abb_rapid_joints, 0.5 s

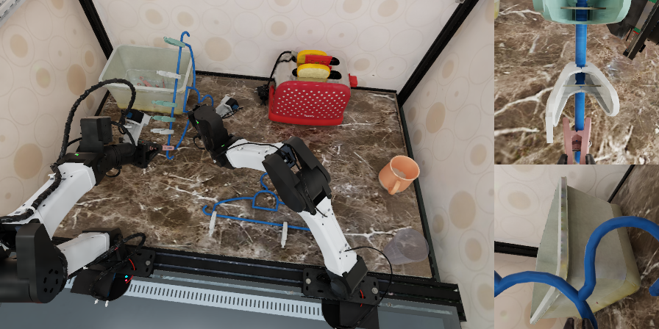R joints 52 135 92 29 22 79, 460 160 140, 86 47 -21, -5 -33 -94, 6. L joints 7 61 32 -17 33 6, 294 243 135, 64 -49 -59, -37 -87 32, 12. Camera -148 -47 837, 51 3 -86, 11 -99 3
T_ROB_R: MoveAbsJ [51.8,134.5,92.4,29.1,21.8,78.6], vmax, fine, tool0;
T_ROB_R: g_MoveTo 6.4;
T_ROB_L: MoveAbsJ [7.1,61.0,32.5,-17.0,33.4,6.3], vmax, fine, tool0;
T_ROB_L: g_MoveTo 11.7;

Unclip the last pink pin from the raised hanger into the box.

T_ROB_R: MoveAbsJ [51.9,134.5,92.4,29.2,21.8,78.7], vmax, fine, tool0;
T_ROB_R: g_MoveTo 0.0;
T_ROB_L: MoveAbsJ [24.6,57.6,43.5,-42.5,44.0,24.3], vmax, fine, tool0;
T_ROB_L: g_MoveTo 0.0;
